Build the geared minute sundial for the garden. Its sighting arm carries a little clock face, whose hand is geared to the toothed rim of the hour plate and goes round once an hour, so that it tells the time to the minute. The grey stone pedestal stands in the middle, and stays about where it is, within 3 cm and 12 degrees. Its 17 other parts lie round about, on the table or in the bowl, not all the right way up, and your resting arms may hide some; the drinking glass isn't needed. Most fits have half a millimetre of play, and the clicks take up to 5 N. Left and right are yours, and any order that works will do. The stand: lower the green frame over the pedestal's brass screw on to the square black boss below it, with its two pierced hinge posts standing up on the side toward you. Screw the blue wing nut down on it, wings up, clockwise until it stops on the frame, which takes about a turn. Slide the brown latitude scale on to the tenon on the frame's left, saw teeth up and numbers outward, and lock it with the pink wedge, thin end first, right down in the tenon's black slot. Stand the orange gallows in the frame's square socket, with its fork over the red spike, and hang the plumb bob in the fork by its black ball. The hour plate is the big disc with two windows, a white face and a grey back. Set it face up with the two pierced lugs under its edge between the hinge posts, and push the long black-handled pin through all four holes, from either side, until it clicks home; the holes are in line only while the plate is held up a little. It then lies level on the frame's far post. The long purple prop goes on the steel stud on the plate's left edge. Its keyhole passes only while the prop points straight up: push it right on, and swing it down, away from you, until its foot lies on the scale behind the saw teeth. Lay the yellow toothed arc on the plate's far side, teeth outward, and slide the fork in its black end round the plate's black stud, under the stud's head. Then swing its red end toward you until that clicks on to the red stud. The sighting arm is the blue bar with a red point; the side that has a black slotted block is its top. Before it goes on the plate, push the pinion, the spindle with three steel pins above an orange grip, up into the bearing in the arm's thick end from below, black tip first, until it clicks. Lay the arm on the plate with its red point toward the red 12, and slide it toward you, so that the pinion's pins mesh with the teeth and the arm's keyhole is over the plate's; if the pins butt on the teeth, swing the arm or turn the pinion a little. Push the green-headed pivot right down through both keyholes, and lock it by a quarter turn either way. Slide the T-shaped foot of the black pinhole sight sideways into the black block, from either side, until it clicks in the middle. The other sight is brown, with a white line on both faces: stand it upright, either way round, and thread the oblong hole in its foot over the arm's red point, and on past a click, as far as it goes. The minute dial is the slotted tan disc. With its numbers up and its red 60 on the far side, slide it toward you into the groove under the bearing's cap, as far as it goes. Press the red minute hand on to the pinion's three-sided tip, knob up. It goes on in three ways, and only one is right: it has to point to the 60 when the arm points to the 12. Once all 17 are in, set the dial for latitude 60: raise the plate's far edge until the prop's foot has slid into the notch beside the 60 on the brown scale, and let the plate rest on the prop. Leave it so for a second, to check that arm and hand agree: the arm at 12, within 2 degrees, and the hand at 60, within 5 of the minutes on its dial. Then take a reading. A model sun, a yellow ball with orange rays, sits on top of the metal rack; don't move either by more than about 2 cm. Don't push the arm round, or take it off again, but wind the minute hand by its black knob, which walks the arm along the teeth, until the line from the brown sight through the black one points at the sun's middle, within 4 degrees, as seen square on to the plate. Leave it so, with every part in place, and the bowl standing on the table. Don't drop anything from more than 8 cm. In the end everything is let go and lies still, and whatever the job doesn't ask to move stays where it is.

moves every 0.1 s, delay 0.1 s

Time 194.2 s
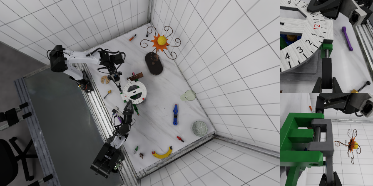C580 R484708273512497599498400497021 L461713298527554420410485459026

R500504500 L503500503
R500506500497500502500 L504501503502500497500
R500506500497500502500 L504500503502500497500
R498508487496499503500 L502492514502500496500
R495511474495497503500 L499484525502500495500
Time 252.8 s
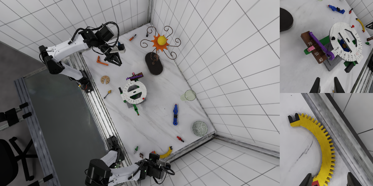C580 R537738168550587495490500401052 L468688331561561449478452415020

R513510498
R511506498
R508505499
R506505499500500499500
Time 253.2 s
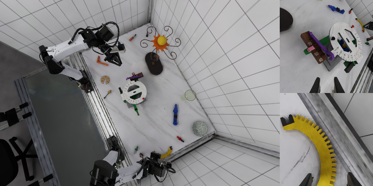C580 R539742168551586494489500401052 L468688331561561449478451415020

R505506500
R504506500
R503505500500500500500
R503505500500500501500
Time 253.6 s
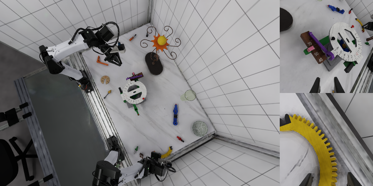C580 R540744168550586494489500401052 L468688331561561449478451415020

R502504501
R501502500
R502498500
R502498500
